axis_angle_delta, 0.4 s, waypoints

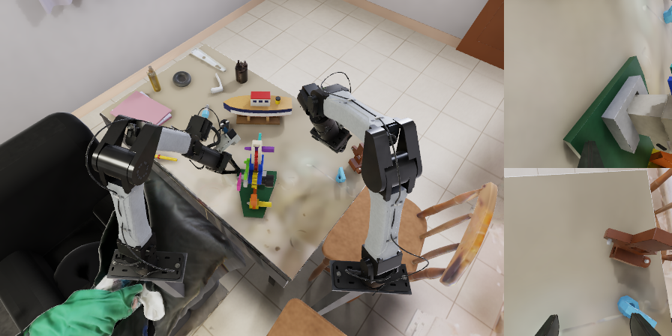R 381 -231 100, 16 -44 -88, -73 -66 20, 56. L 315 81 24, 0 -77 -64, -50 -56 66, 0. Camera -189 0 857, 53 3 -85, 5 -100 -1

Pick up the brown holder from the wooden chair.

right position: -1.0 -3.6 5.8; rotation: -0.48 -0.56 -0.67 23.3; gripper: 5.7
left position: -0.4 0.3 -1.1; rotation: 0.82 0.54 0.19 2.6
